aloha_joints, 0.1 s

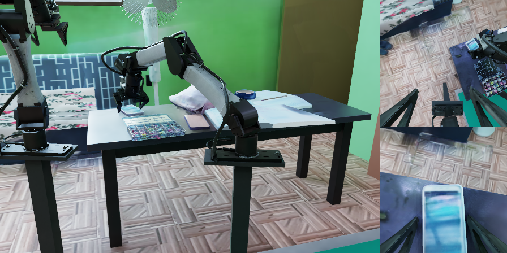R joints 48 151 135 -44 10 13, 438 132 16, 45 25 -86, 53 -85 3, 88. L joints 13 78 98 -85 7 11, 273 355 296, 45 -2 -89, 1 -100 3, 92. Camera -906 -213 393, 95 7 -32, 7 -100 0
[0.231, 1.359, 1.710, -1.482, 0.126, 0.191, 1.00, 0.836, 2.640, 2.348, -0.772, 0.176, 0.223, 0.96]

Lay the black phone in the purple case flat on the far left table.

[0.231, 1.359, 1.710, -1.482, 0.126, 0.191, 1.00, 0.845, 2.662, 2.381, -0.775, 0.145, 0.218, 0.97]
